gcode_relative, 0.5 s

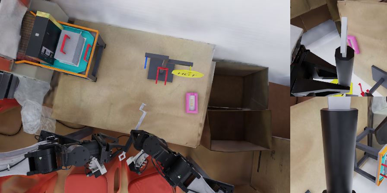R 185 39 241, 16 70 -70, 13 69 72, 20. L 133 87 272, 27 -78 -56, 18 61 -77, 50. Camera 290 26 1010, 6 2 -100, 28 -96 0

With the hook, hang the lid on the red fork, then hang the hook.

T1 G91 G1 X0.0 Y0.0 Z0.0 A0.0 B0.0 C0.0 S0.6
T2 G91 G1 X4.8 Y-16.4 Z-18.9 A3.5 B1.3 C0.2 S49.6
